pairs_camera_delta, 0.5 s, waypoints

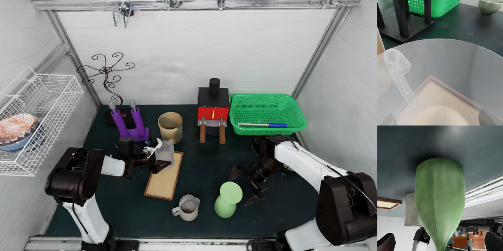R 187 245 685, -56 74 37, 49 66 -57, 94. L -105 141 843, 88 -6 46, 39 65 -66, 83. Camera 792, -1 -65 -76

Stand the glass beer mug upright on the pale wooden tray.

R: position x=+0 y=+0 z=+0 rotation rx=+0.0 ry=+0.0 rz=+0.0 | L: position x=+7 y=-14 z=-11 rotation rx=+5.8 ry=+3.3 rz=+0.8 grip=-42
